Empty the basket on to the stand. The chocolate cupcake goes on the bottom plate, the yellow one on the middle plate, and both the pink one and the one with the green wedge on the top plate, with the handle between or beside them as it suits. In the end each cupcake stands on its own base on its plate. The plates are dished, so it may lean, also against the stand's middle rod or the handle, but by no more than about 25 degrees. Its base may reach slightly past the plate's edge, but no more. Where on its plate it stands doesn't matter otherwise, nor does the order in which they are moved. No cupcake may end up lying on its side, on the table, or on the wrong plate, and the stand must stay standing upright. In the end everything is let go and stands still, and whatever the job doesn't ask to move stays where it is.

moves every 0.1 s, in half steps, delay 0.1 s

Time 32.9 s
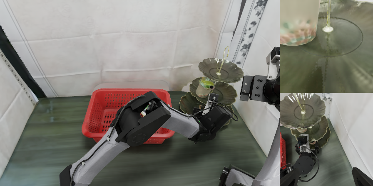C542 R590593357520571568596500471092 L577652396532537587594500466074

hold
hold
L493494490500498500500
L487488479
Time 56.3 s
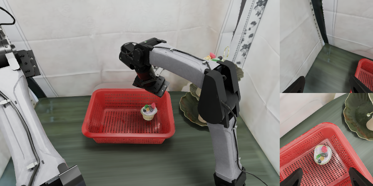C542 R516627401524587543583504444082 L414575364460554574588500548075

R464596494480486501500
R472592492482488501500
R478586493482490499500
R482582493484490497500
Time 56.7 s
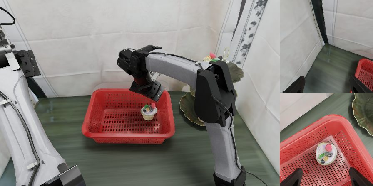C542 R512634402522589541585504447082 L414575364460554574588500548075

R486576493484492497500
R493574491484492495500
R495570492484494495500
R497570490484494495500
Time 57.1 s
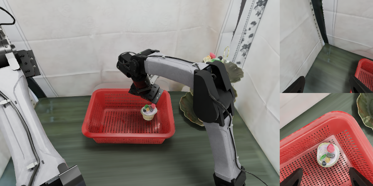C542 R511638403521589541585505448082 L414575364460554574588500548075

R497568490484494495500
R497568490484494495500
R499568490484494495500
R501570488484494495500
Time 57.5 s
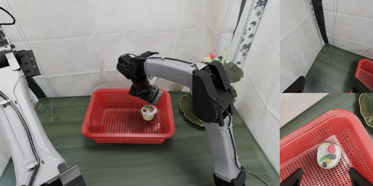C542 R511640403520589542585505448082 L414575364460554574588500548075

R501566488484494495500
R501560488484494495500
R499554490486494495500
R501554488484496495500
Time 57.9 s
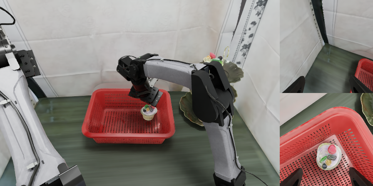C542 R511642403520589542586505448082 L414575364460554574588500548075

R501554486484496495500
R503554486484496495500
R503548488486496495500
R501530492490496497500
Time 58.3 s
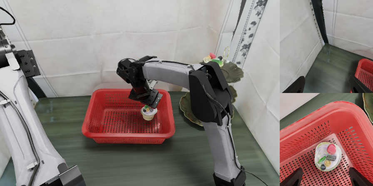C542 R511646402522590539586501449082 L414575364460554574588500548075

R498510498
hold
hold
hold
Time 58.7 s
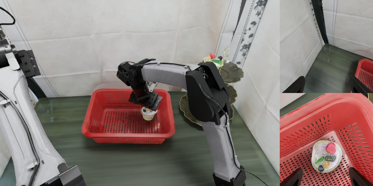C542 R511649401522591536587499451082 L414575364460554574588500548075

hold
R498508506502500502500
R495516514504500502500
R497530514
R499540512
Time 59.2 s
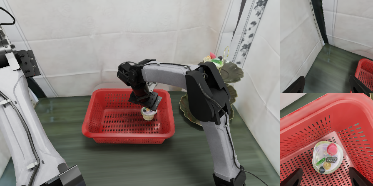C542 R511650402521591537587500451082 L414575364460554574588500548075

R503542508
R501538508
R501528510
R499524510500500500500
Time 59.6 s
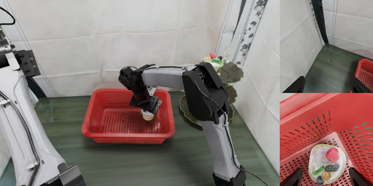C542 R511656403521591537587500450082 L414575364460554574588500548075

R500522506
R500522504
R500520502
R502518502
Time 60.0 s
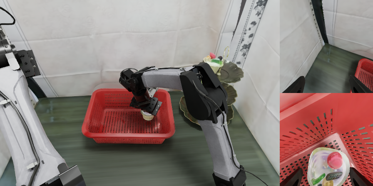C542 R512658404521591537587500450082 L414575364460554574588500548075

R502518502
R502518502
R502518502
R504518500
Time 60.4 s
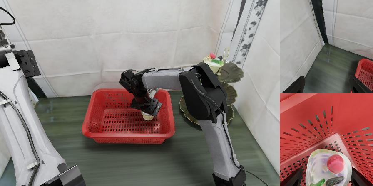C542 R512660404521591537587500450082 L414575364460554574588500548075

R504514500
R502510500
R500506500
R500506500
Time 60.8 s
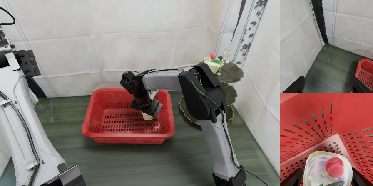C542 R512662405521591537587500450082 L414575364460554574588500548075

R500506498
R500506498
R500504498
hold
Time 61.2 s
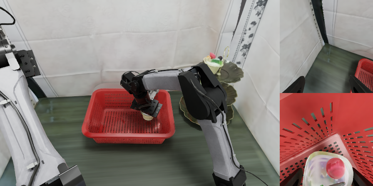C542 R512662405521591537587500450082 L414575364460554574588500548075

hold
hold
hold
R500500500500500500460
R500500500500500500460
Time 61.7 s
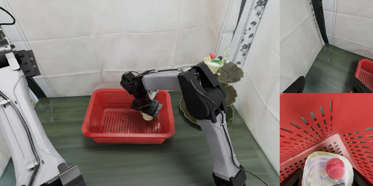C542 R512662404521591536587500450072 L414575364460554574588500548075

R500500500500500500460
R500500500500500500460
R500500500500500500460
R500500500500500500460
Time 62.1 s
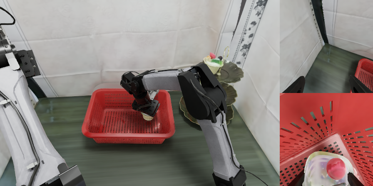C542 R512662404521591536587500450059 L414575364460554574588500548075

R507478492496500496490
R515456485492500493490
R517418485494494494490
R521382487498490496490
R529354486504484498490
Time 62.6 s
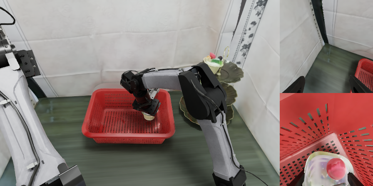C542 R513660403523591534587496452059 L414575364460554574588500548075

R539332483508480503490
R533358488508484503490
R541364485510482503490
R548372477508478501490
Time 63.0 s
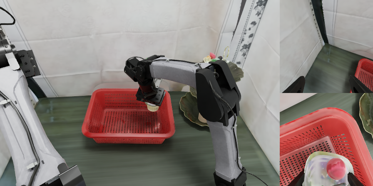C542 R517643402520590538591497458059 L414575364460554574588500548075

R564366468508474501490
R575356463508472501490
R581364459508470501490
R581378455506466498490
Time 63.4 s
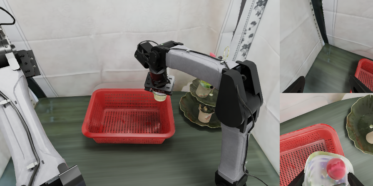C542 R525626400514589544595500468059 L414575364460554574588500548075

R577388455506466498490
R575394455506466498490
R571402457508466499490
R567404460510466501490
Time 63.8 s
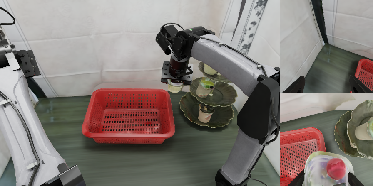C542 R538611396509588547598500481059 L414575364460554574588500548075

R562404464512466503490
R560404466512466503490
R558406470514464505490
R558410470516464505490
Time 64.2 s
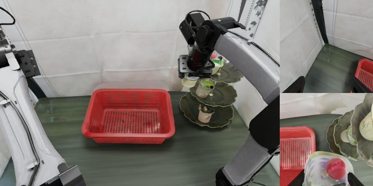C542 R549602393504587549600499494059 L414575364460554574588500548075

R560416470516462505490
R558420472518460505490
R558426476518458505490
R558432476518458503490
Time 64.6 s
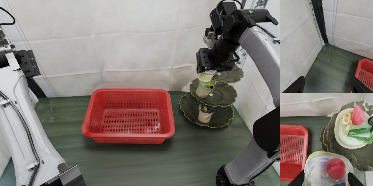C542 R563595392497586551600500505059 L414575364460554574588500548075

R555440482518456503490
R553446485518456503490
R548458495516460503490
R546470505512464503490
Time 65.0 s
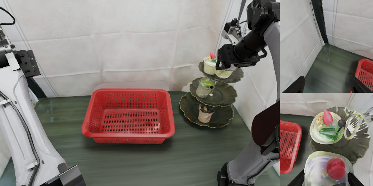C542 R578590391491584553599500516059 L414575364460554574588500548075

R535480512510468503490
R529482516508474503490
R517482517508478503490
R511482517508482503490
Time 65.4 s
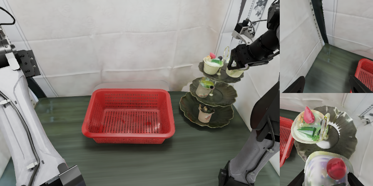C542 R588592394486585551597501526059 L414575364460554574588500548075

R499480508510486503490
R492474501510490503490
R486468497512494503490
R484468497512494503490
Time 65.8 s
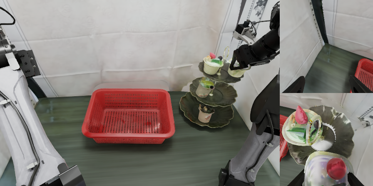C542 R591594396484586549595501530059 L414575364460554574588500548075

R486468497512496503490
R486468497512496503490
R488470495510496503490
R490476495508498501490
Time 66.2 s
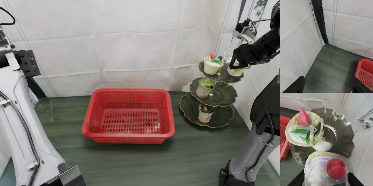C542 R590592396482584550595501531059 L414575364460554574588500548075

R494490502504496500490
R497502508500494498490
R499516518498492498490
R500528524494494498490
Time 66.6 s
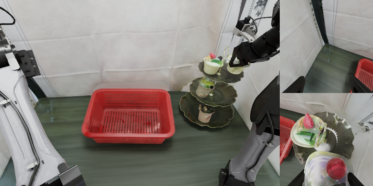C542 R589591397481583552594501533059 L414575364460554574588500548075

R502534524494496500490
R502538526492498499490
R500540526494498500490
R500540526
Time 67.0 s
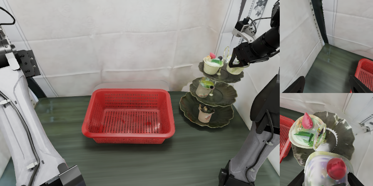C542 R589592397480584551594501535059 L414575364460554574588500548075

R502538526
R502532526
R502532528500500498490
R502532528
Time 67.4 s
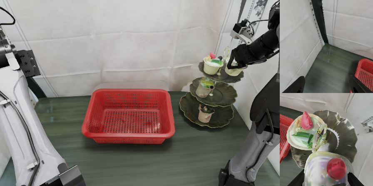C542 R589594398479584550594502535059 L414575364460554574588500548075

R504528528
R504522528
R504526526
R502532526
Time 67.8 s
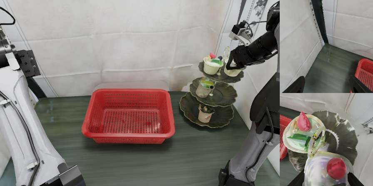C542 R589596400479584550593501536059 L414575364460554574588500548075

R502530524
R503524522
R503522520
R503522518
